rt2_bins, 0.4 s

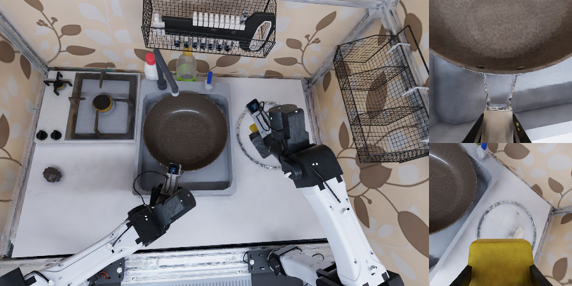R 385 -213 284, 63 -2 -77, 46 -79 40, 52. L 253 52 102, 60 -12 -79, -20 -98 -1, 28. Camera 143 9 862, 32 -13 -94, -4 -99 12

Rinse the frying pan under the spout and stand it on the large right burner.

0 119 89 169 121 110 105 144 128 128 128 128 128 128 255
